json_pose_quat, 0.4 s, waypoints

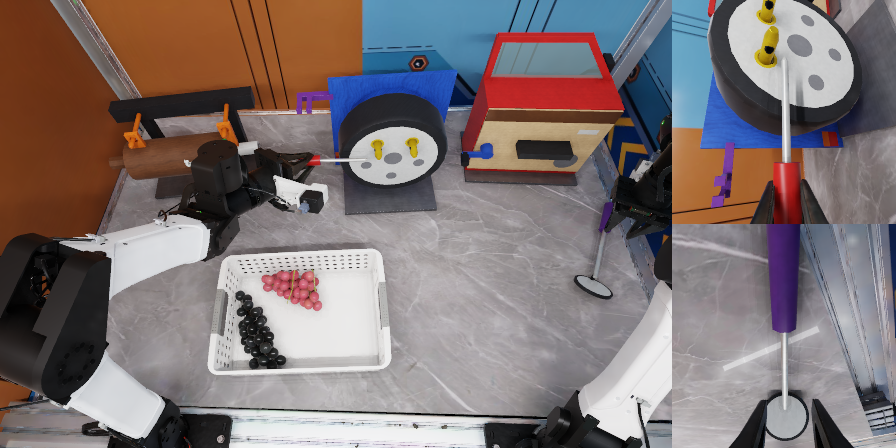R 358 -487 74, -16 5 -99, -46 -89 3, 34. L 449 89 169, 69 -68 -26, -34 2 -94, 18. Camera -5 -11 720, 50 7 -86, 3 -100 -6
{"right": {"position": [0.358, -0.487, 0.074], "rotation": [0.004, -0.968, 0.236, 0.082], "gripper": 0.034}, "left": {"position": [0.449, 0.089, 0.169], "rotation": [0.171, -0.387, 0.695, -0.582], "gripper": 0.018}}

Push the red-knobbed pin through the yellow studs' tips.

{"right": {"position": [0.358, -0.488, 0.074], "rotation": [0.001, -0.968, 0.235, 0.081], "gripper": 0.032}, "left": {"position": [0.453, 0.089, 0.179], "rotation": [0.184, -0.384, 0.687, -0.589], "gripper": 0.000}}
